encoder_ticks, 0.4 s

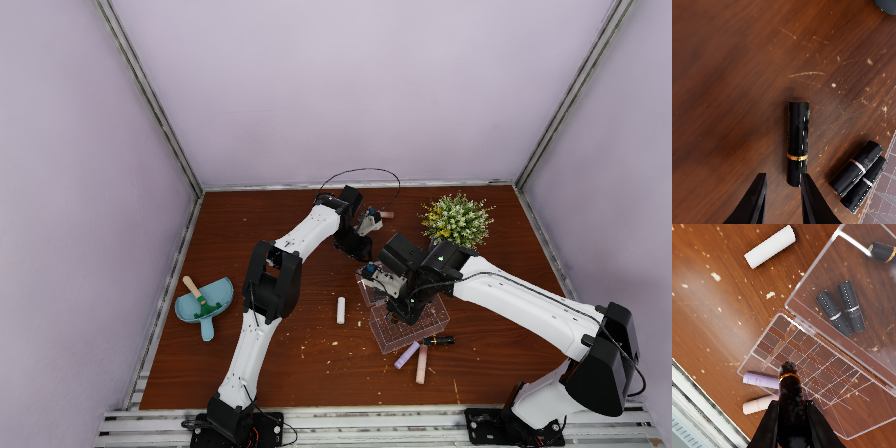R joints 50 89 79 -67 -1 -8, 215 -61 142, 12 18 -98, 83 -55 0, 18. L joints -28 138 120 -60 25 11, 419 -3 45, -3 -46 -89, -67 -65 36, 26. Camera -115 67 868, 63 1 -78, -1 -100 -2
2620,3058,2945,1291,2031,1953,18,1725,3618,3414,1365,2330,2172,26

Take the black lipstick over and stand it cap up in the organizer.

2619,3061,2912,1328,2029,1952,0,1725,3618,3414,1365,2331,2172,26
